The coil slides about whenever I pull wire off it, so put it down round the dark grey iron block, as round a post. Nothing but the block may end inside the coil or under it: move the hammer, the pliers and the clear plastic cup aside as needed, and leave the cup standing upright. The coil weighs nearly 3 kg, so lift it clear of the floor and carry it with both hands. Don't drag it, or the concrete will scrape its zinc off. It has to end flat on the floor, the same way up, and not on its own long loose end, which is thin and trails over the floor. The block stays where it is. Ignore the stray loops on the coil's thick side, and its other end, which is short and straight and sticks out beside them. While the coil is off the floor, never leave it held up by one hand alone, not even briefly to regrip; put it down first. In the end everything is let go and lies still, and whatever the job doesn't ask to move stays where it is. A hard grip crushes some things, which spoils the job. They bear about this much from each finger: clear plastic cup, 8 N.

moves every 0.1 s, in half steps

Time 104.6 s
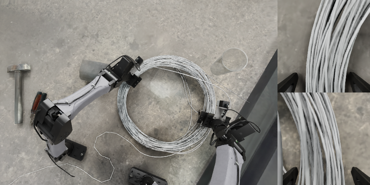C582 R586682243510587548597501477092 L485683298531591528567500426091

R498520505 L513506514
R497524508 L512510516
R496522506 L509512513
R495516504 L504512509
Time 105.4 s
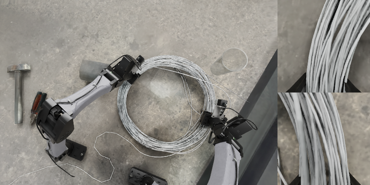C582 R585684244510588547597502477050 L487683300533589530568500426049

R502506499497504499460 L500510500498498501460
R506506495499504498460 L497508499498498501460
R506506495499502498460 L497508499498498501460
R506506495499502498460 L497508499498496501460
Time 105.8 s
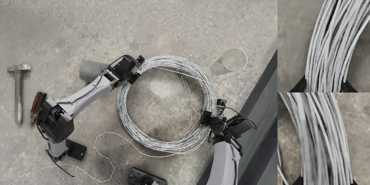C582 R584684245510588547597502477047 L487683300533589530567500426046

R506506495 L497508499
R507506496 L497508499
R505506497 L497508499
R505506497 L497508499
R506506495 L497508499
R506506495 L497508499
R506506495 L497508499
R505506497 L497508499
R505506497 L497508499
R506506495 L497508499
R506506495 L497508499
R506506495 L497508499
R505506497 L497508499
R504480498 L499480498
R502456499 L499452498
R502428499 L499424498
R501398497 L499396498
R500370500 L502368504
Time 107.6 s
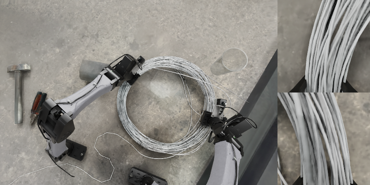C582 R584684243509590542597501477046 L486682298529592525567499426045

R501342506506502499490 L506342513508496494490
R503350512512502497490 L510352520513496491490
R509360518519502493490 L516366528520496486490
R512338525523502489490 L519348535524496481490
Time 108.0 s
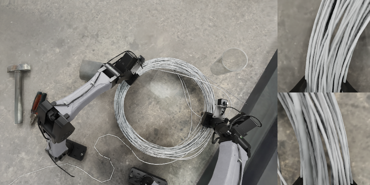C582 R582681240505593536597504477046 L484677295524595519567497426045

R514340529527502487490 L521350539526496481490
R515342531527502487490 L523354538526496481490
R519350535531502482490 L526362543529496477490
R521350539533502481490 L529366546531496476490
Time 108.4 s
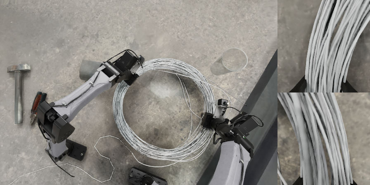C582 R581680239503594533597506476046 L484675294522596516567497426045

R523352538533502481490 L530366548531496476490
R523352538533502481490 L530366548531496476490
R523354538533502481490 L530372548531496476490
R521362539532502480490 L531382545530496474490
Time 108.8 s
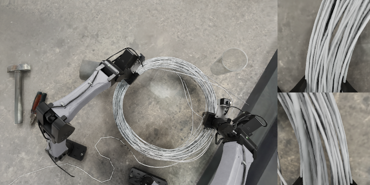C582 R583675241503594535597506475046 L485671295523596518567498426045

R516348532531500481490 L526364539527496478490
R493342530525498483490 L501352533523496480490
R469340533521494488490 L477340529519496484490
R438368537516492492490 L442366526516494488490
